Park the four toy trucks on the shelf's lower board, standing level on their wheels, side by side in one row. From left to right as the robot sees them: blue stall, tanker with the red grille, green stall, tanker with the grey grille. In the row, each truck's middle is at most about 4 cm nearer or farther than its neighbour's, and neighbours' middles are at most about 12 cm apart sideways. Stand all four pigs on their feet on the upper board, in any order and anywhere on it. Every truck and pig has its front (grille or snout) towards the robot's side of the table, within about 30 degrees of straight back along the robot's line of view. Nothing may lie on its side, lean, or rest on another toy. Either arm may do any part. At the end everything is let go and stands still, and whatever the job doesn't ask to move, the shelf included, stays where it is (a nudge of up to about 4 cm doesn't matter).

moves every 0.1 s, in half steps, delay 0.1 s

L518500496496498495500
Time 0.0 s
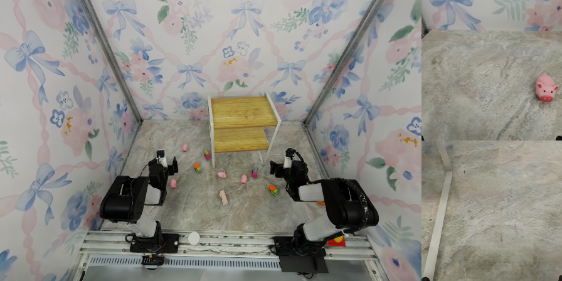C551 R595702375500545589600502499093 L442694379495527596600504504093

L535500491489494490500
L553498486484492489495
L555490487483486492495
L550490489482480493494
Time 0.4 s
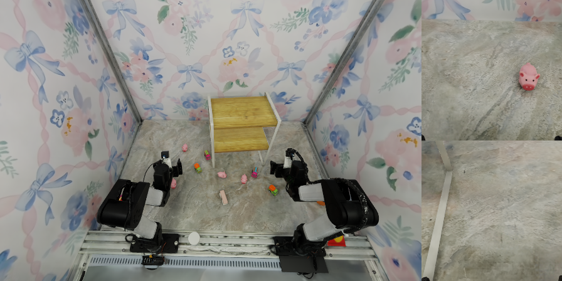C551 R595702375500545589600502499093 L450695377497533594600501502090

L545496487478474494500
L540500482479470496495
L539502479479466496500
L537502475481462497495
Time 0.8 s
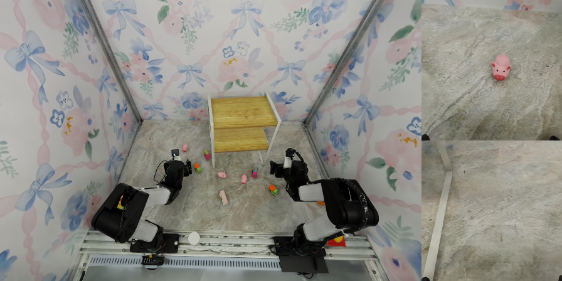C551 R595702375500545589600502499093 L462695375494543590600499507084

L534502472484460498500
L529508467487456499495
L527516462490454502500
L527518457495454504494
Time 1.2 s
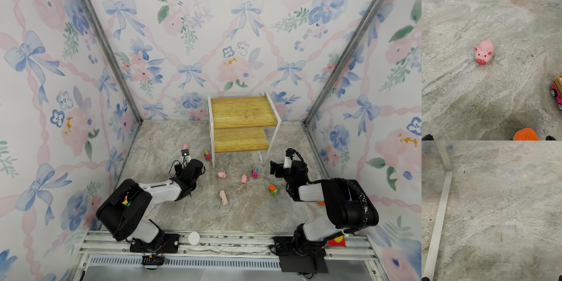C551 R595702375500545589600502499093 L473695371485550586598497519078

L528516455501456506500
L526514456505460507495
L523510457510462509500
L502502469510470509500
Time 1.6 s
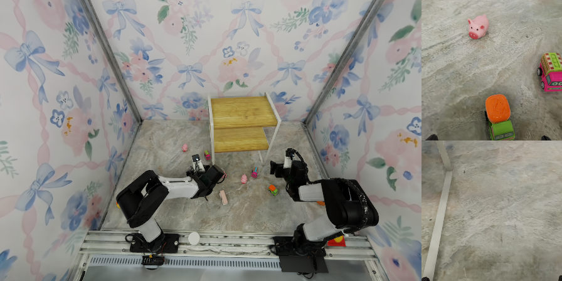C551 R595702375500545589600502499093 L483699366475552582595497531073

L496498471511474510500
L495496474511476510500
L504494479510480513500
L506494478508484514495
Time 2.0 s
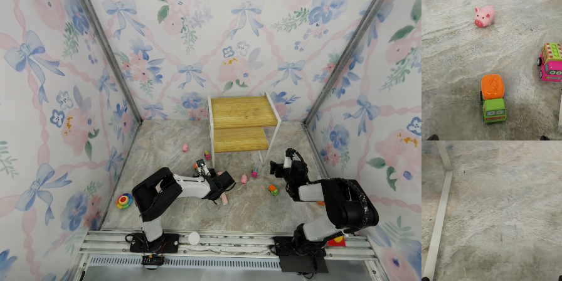C551 R595702375500545589600502499093 L488701361466550580591496541071

L497492479509486516495
L493490484509488516500
L491490484509490516500
L489486490507492516500
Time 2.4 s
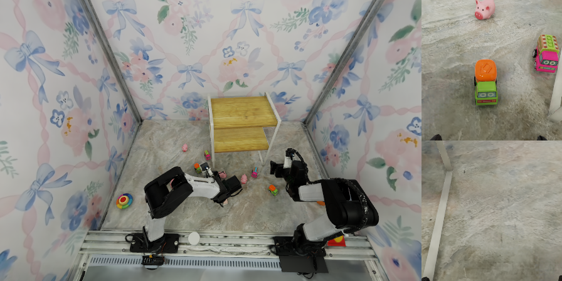C551 R595702375500545589600502499093 L492703358462548579589494546067

L490486491507494516500
L492486492507494516500
L495488489507496516500
L494486492505496517500
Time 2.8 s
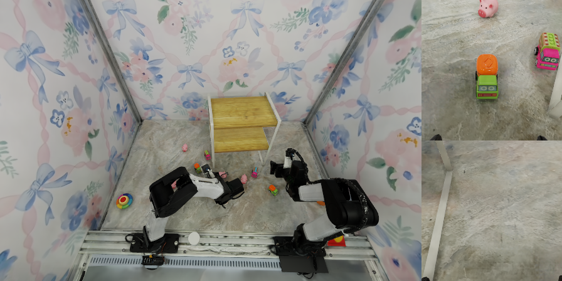C551 R595702375500545589600502499093 L493704357460547578587494548067

L489484494505498517500
L484482498505498517500
L482482499505498517500
L485482500504500518500
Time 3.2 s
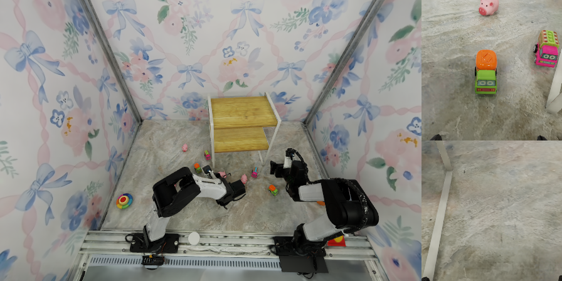C551 R595702375500545589600502499093 L494704356459547578587493550067

L485482500504500518500
L487486499503500516500
L490490498501500513500
L493494499500500509500
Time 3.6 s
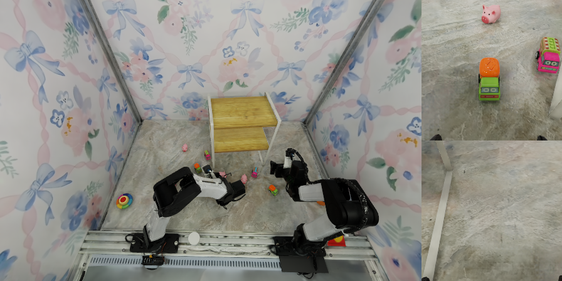C551 R595702375500545589600502499093 L493703356456543579587496550067

L497498497
hold
hold
hold
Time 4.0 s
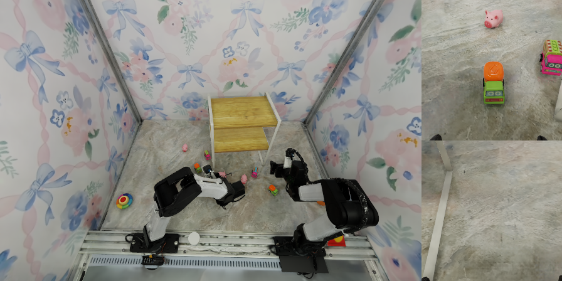C551 R595702375500545589600502499093 L492702356455542579587499550067

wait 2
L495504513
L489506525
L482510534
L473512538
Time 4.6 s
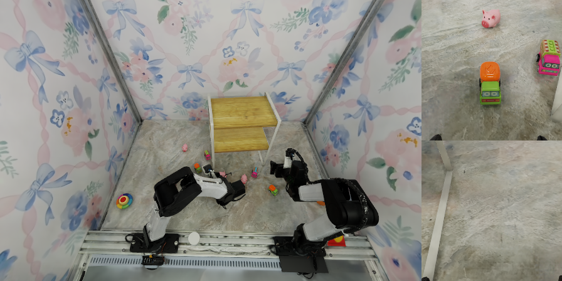C551 R595702375500545589600502499093 L493702357456542579587499549067

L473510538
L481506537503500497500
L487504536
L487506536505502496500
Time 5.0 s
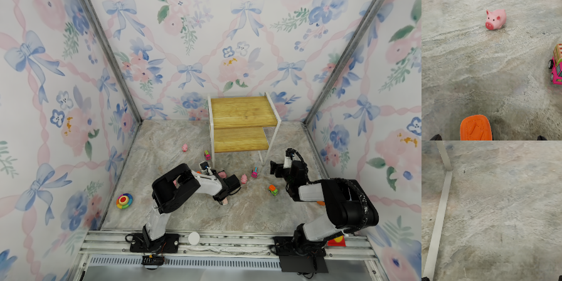C551 R595702375500545589600502499093 L488705362454542578586501551067

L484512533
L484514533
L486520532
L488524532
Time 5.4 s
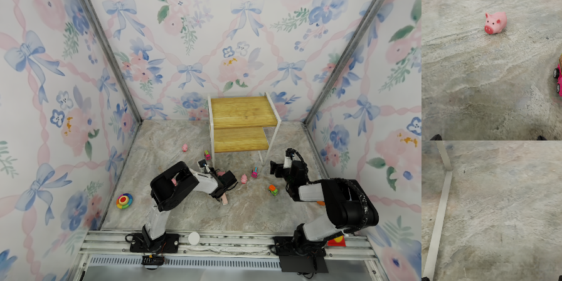C551 R595702375500545589600502499093 L486707367454541579586501551067

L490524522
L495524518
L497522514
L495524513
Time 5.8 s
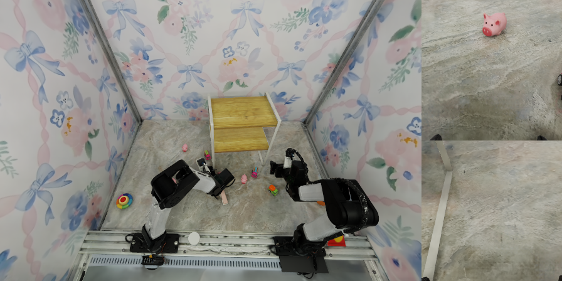C551 R595702375500545589600502499093 L484709370454540579586501550067

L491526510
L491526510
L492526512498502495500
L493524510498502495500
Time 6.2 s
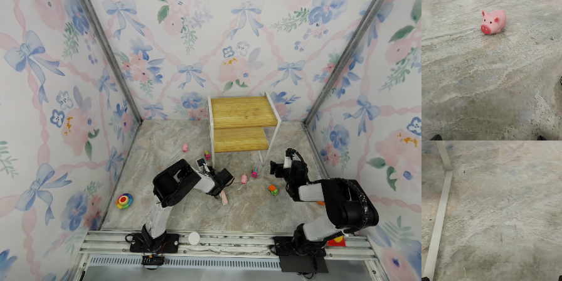C551 R595702375500545589600502499093 L484712372453539579586501550067

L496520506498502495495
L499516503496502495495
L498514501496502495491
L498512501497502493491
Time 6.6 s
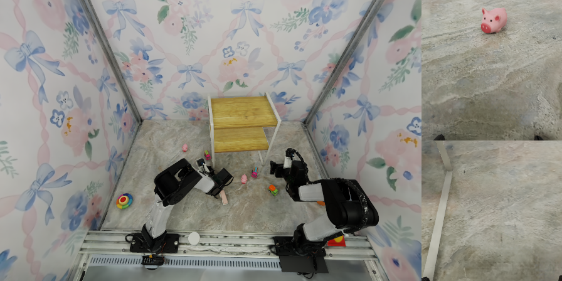C551 R595702375500545589600502499093 L483713373453539579586501551063

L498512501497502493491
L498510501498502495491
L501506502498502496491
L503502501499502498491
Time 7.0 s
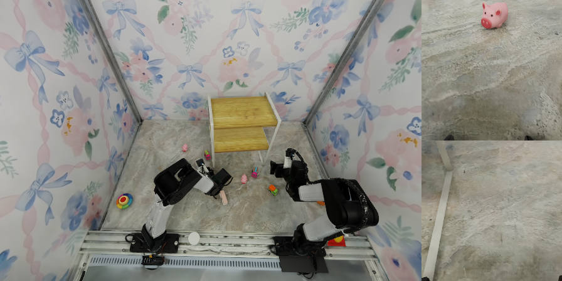C551 R595702375500545589600502499093 L483715373454541579587500550048

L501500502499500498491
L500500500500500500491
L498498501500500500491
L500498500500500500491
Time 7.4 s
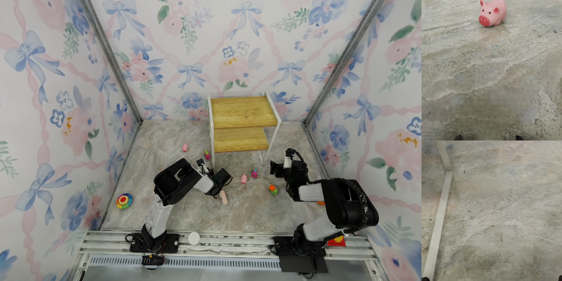C551 R595702375500545589600502499093 L483715373455542579587499550035

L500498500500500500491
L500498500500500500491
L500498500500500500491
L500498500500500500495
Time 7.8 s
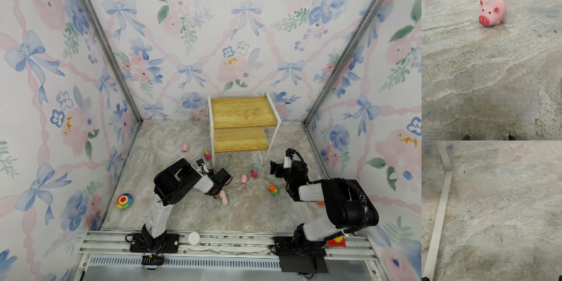C551 R595702375500545589600502499093 L483715373455542579587499550026

L500498500500500500495
L500498500500500500495
L500498500500500500506
hold
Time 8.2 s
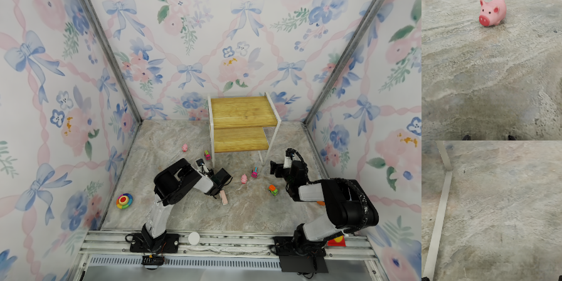C551 R595702375500545589600502499093 L483715373455542579587499550026

hold
L500498500500500500540
L500498500500500500540
L500498500500500500523
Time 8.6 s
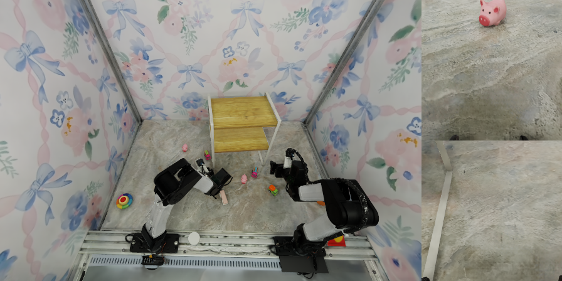C551 R595702375500545589600502499093 L483715373455542579587499550054

hold
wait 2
L505486491
L510476483
L520460471
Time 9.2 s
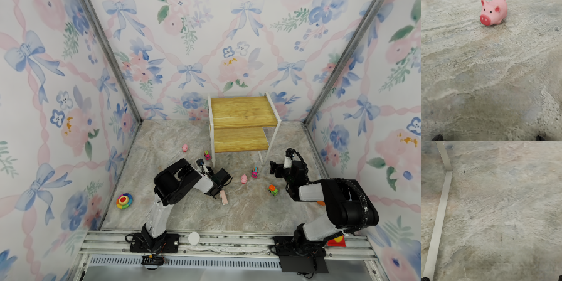C551 R595702375500545589600502499093 L482715372454542578587501550065

L530448463
L537446455
L533450451503498497500
L523462448
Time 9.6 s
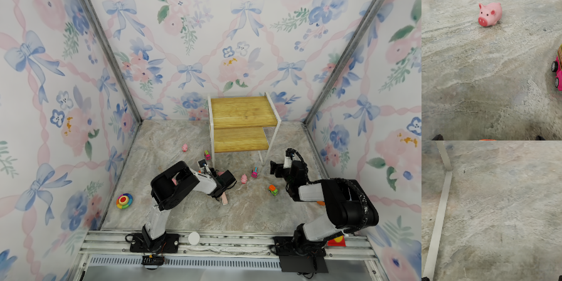C551 R595702375500545589600502499093 L487709367457544579588500548065

L516470452
L511474460503496501500
L510476467
L508480474
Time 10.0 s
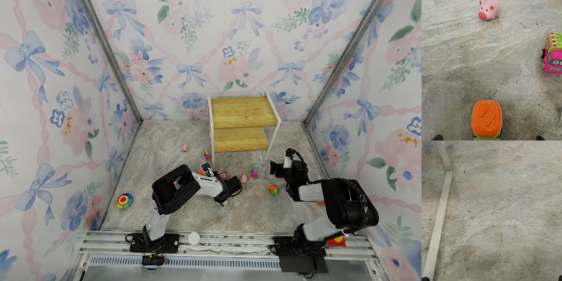C551 R595702375500545589600502499093 L491706360457545578587500548065

L510482478503496501500
L509484481
L507490486
L507494486
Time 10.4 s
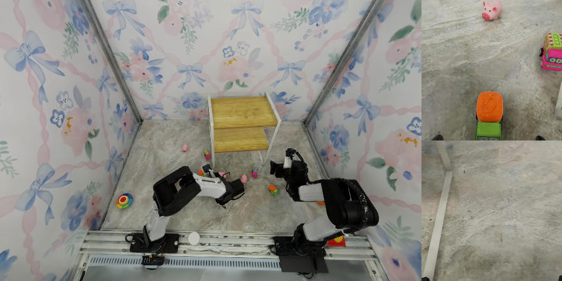C551 R595702375500545589600502499093 L493704357456545578587498550065

L509496485501500502500
L512498482
L509500485
L507500490
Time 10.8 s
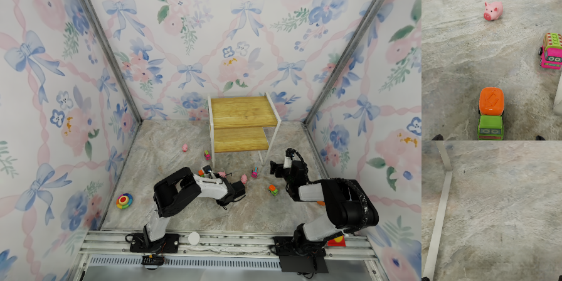C551 R595702375500545589600502499093 L493703355456545578587498550065

L505502496
L505502496
L505502498
L505504498
